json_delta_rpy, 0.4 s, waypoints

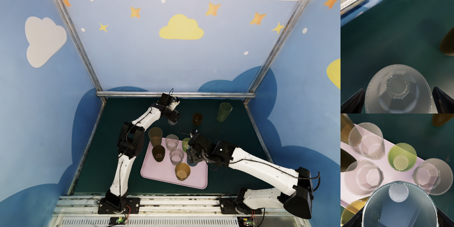R 218 -80 163, 48 16 -86, 33 -95 0, 82. L 530 33 89, 48 -41 -78, -65 -76 0, 97. Camera -115 65 879, 64 -1 -77, 0 -100 2

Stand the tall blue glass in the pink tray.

{"right": {"position": {"x": -0.5, "y": -1.3, "z": -22.5}, "rotation": {"roll": 0.1, "pitch": 0.5, "yaw": 0.5}, "grip": 0.72}, "left": {"position": {"x": 1.7, "y": -0.3, "z": -7.2}, "rotation": {"roll": 0.0, "pitch": -0.4, "yaw": -0.1}}}
